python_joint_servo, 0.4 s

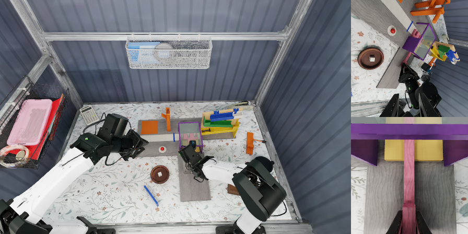R joints 38 95 46 -15 18 31, 303 -128 37, 51 2 -86, 4 -100 -1, 14. L joints -32 79 76 -49 13 -77, 285 81 258, 40 -52 -75, 51 -55 66, 25. Camera -113 -45 925, 63 0 -78, -2 -100 -1
right.servo_j([0.664, 1.666, 0.801, -0.267, 0.310, 0.549])
right.gripper.move(0.014)
left.servo_j([-0.565, 1.374, 1.330, -0.860, 0.220, -1.347])
left.gripper.move(0.025)

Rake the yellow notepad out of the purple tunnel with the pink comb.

right.servo_j([0.702, 1.622, 0.747, -0.301, 0.339, 0.610])
right.gripper.move(0.013)
left.gripper.move(0.026)
